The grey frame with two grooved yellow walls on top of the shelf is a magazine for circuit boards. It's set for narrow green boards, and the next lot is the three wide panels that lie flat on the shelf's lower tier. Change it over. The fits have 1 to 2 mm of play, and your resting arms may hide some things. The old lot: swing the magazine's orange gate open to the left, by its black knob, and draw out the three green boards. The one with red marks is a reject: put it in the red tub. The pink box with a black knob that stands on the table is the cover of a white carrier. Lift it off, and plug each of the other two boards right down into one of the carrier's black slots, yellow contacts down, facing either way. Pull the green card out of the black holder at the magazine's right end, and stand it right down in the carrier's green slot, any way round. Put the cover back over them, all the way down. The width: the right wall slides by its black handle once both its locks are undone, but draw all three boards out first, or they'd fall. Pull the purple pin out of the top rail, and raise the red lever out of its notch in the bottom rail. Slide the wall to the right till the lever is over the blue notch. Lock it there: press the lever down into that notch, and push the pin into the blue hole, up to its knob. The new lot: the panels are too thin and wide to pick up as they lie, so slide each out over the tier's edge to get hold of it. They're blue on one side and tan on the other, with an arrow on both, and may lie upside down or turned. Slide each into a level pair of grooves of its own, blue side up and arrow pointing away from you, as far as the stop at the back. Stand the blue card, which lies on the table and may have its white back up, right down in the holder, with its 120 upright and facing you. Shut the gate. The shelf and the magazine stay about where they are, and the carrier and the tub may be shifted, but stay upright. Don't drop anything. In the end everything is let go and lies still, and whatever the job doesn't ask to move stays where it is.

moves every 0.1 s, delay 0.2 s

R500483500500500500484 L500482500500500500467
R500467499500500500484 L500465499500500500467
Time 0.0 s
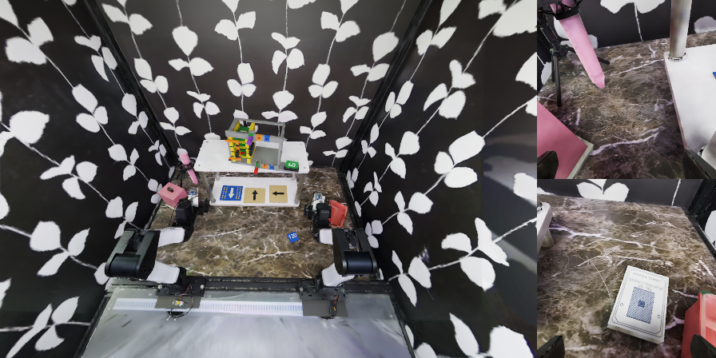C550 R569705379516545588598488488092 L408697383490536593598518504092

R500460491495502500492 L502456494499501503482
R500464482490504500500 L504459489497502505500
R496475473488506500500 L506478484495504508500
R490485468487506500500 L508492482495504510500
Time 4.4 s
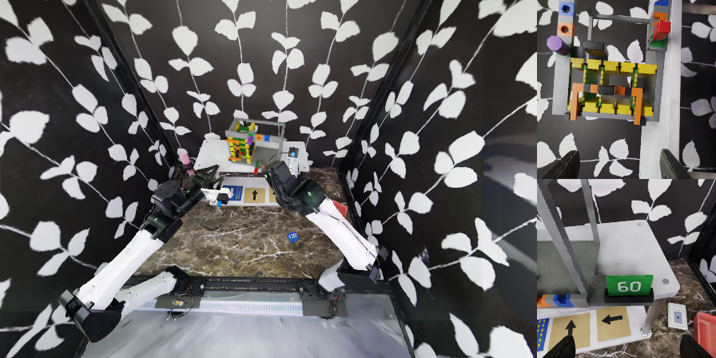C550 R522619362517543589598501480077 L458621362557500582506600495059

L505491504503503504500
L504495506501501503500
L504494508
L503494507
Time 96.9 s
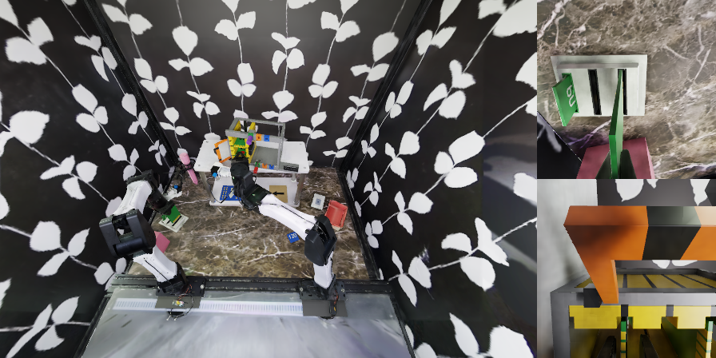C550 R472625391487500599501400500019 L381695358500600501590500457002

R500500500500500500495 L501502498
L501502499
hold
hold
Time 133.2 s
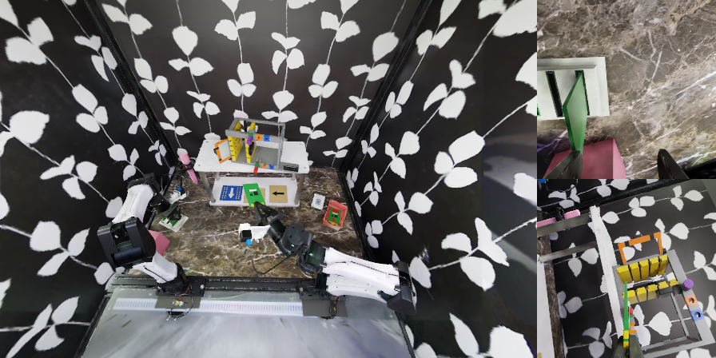C550 R491629332439492579526404510003 L393692352512599502589490456055

R507519496498488504498 L539491488498498487500
R497515493488488512498 L539491488498498487500
R491510494478488521498 L542490487498498486500
R491512496469489528498 L551489485498500484500
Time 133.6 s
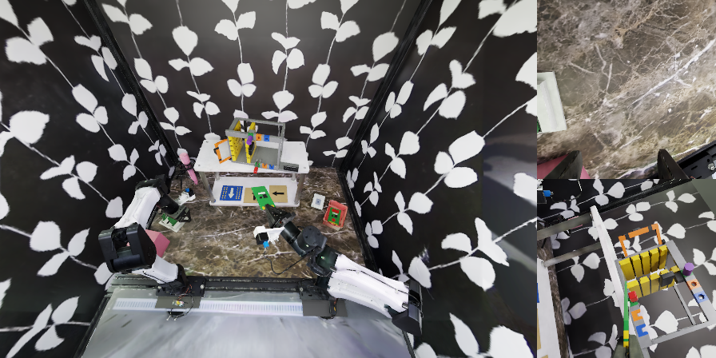C550 R500633333434487574533407513003 L405691349523597500587479456055

R493512498475492522498 L539489488498499487500
R494513499473493524498 L539488488498499486500
R494513500469493526498 L541488488497498485500
R495513500465492530498 L550486485497500483500
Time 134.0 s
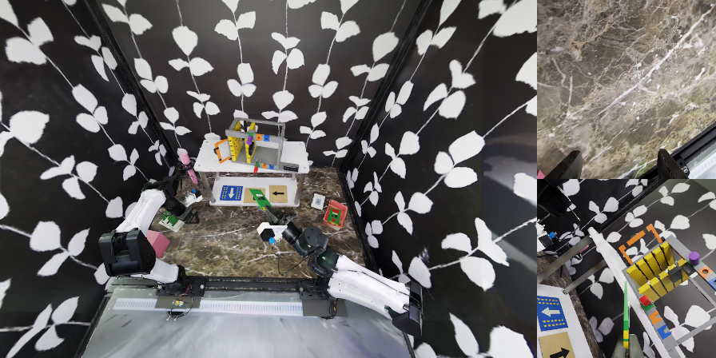C550 R499632331431486571552422535003 L417689346534594499584470455055

R495513501472493523498 L538487489498499486500
R495513501471493524498 L538485490498499485500
R495513500469493526498 L540485490498499484500
R494513500464492530498 L548483488498500482500
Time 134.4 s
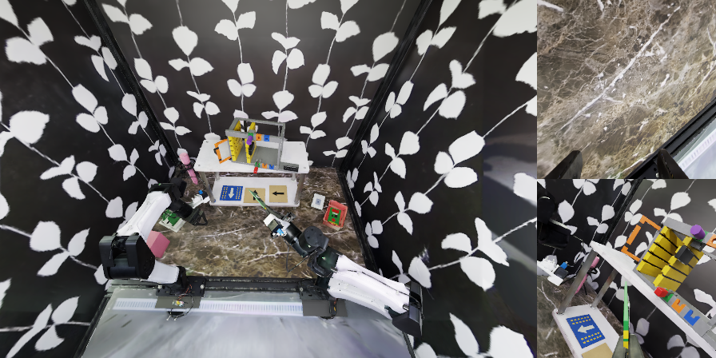C550 R499632331431486571567451556003 L428687343544590496579459454055

R495513500461491534498 L551480488499501480500
R496513501458491536498 L550477489499501479500
R495513501460492534498 L546477491499500479500
R495513501458491536498 L546475491498501478500
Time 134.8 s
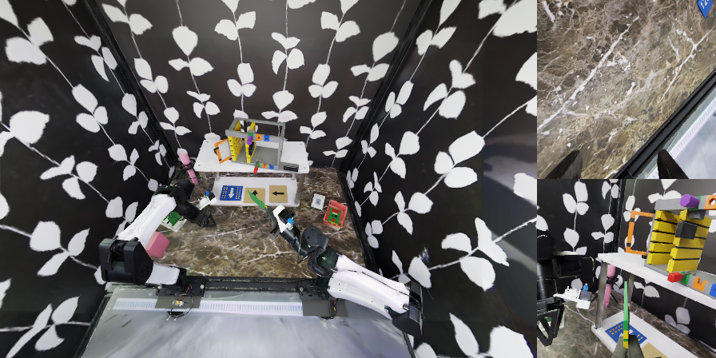C550 R499633331431486571572494569003 L441684339556583493571448453055

R495513501456491538498 L546473491498501477500
R496513501461492533498 L540475492498501480500
R495513501458491536498 L539472492498502478500
R496513501454491540498 L540468491498502476500
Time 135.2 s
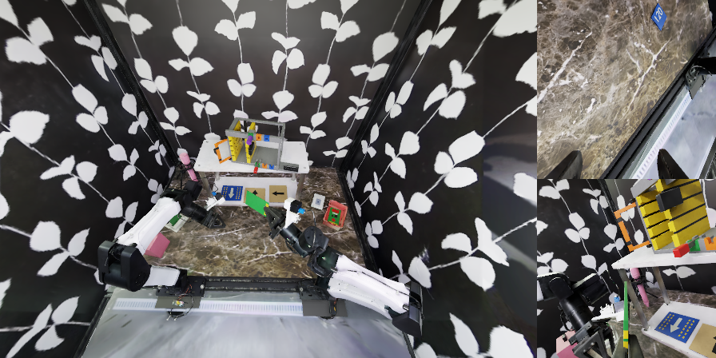C550 R499633331431486570559546567003 L453679336569572490560436453055

R495513501462492532498 L532472493499502479500
R505521493474488521498 L530468493499503479500
R515529484484485511498 L529465494499503477500
R514532483490485504498 L526468494499504480500
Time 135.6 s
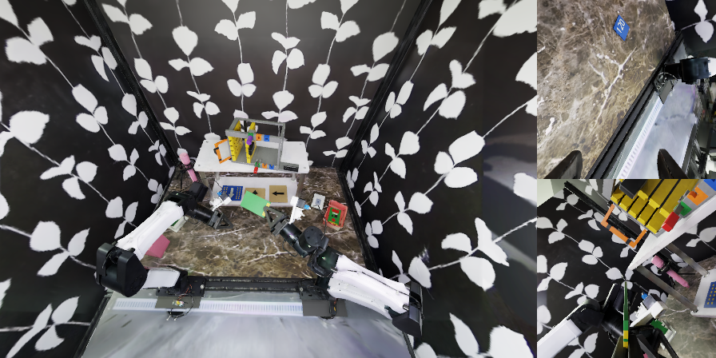C550 R498633331430486570529583547003 L463674333580559486548425454055

R515529476493481502498 L526464493499505477500
R512534474494478500498 L525458493499505475500
R505540480493481496498 L520464494500504479500
R494533484493484495498 L518459493501505478500
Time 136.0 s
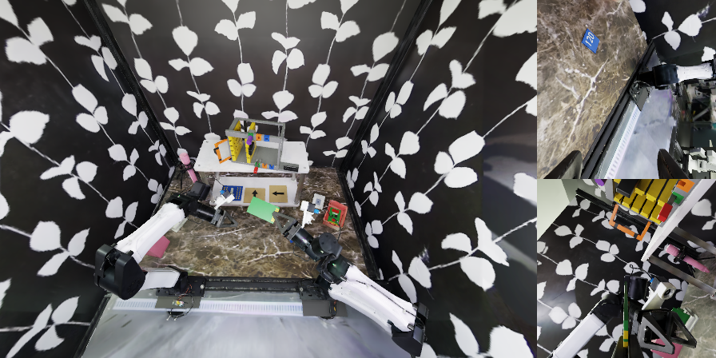C550 R508635326425479563513589544003 L470668331588545483534417455055

R486524488494487495498 L517455494501506476500
R489521494495492495498 L514452493501507475500
R492520498495496496498 L510451493501508475500
R493519500496497496498 L505453494503507478500
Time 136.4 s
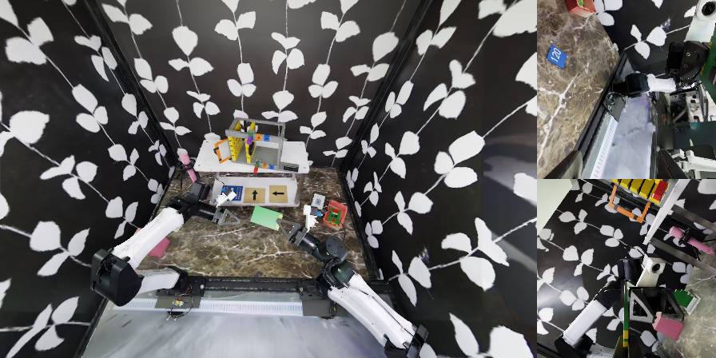C550 R509639322418481555508590543003 L475660330594528481517412456055

R495516501496498496498 L502457494504507481500
R496510501498499497498 L499460496505505484500
R498505501 L498463498505503486500
R499502501 L498470497505503490500
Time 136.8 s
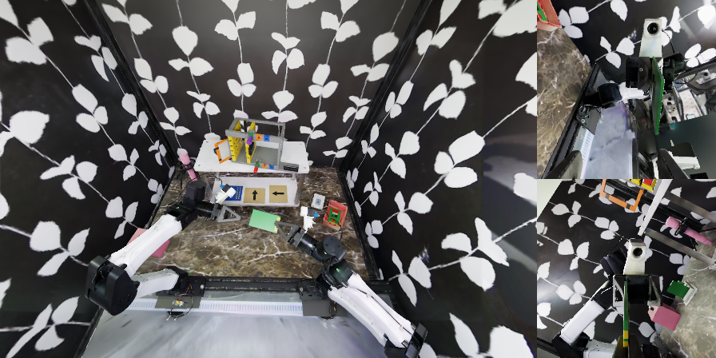C550 R508643322416485552509591540003 L476651330597510478500410457055

L501477496504502493500
L504483495503503495500
L506491493501503497500
L507494493501502498500
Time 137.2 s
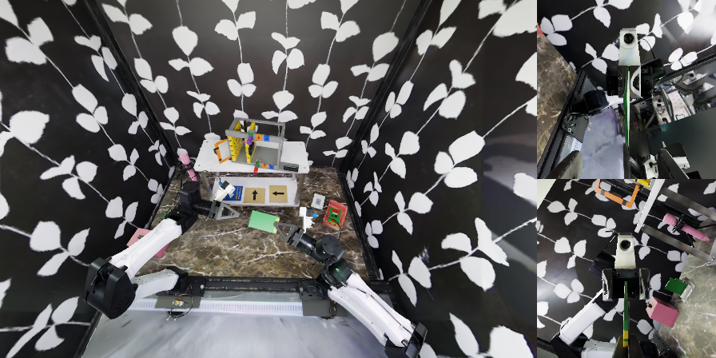C550 R507645322416486552509591540003 L477645330597503477493409458055

L508496493500502498500
L508497495500501499500
L506496497
L504495499
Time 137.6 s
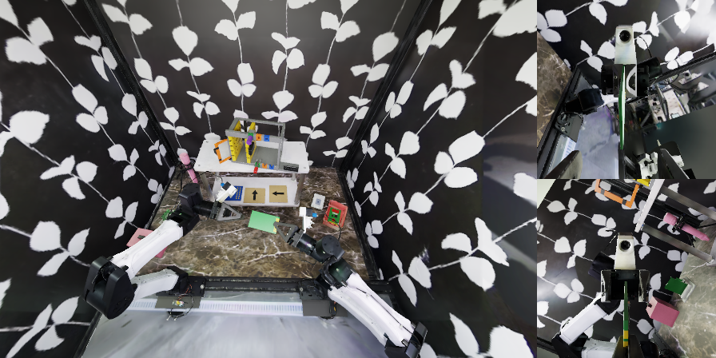C550 R507645321416486552509591540003 L478645328597501475491408461055

L503495500503500498500
R501498501 L502495500503500498500
L502495499503500498500
L502496499503500498500
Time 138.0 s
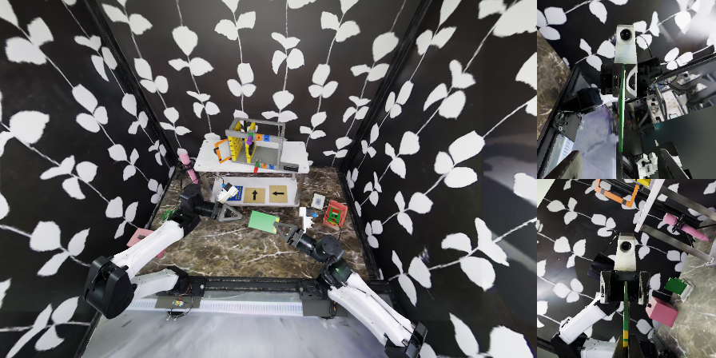C550 R507645322416486552510591540003 L479645327597501475491408462055

L502496499
R501498500 L501497500
hold
hold
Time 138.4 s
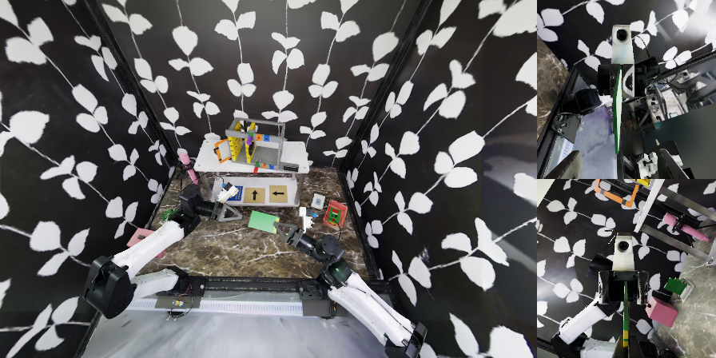C550 R507645322416486552510591540003 L480644327597500475490409461055

hold
hold
hold
hold
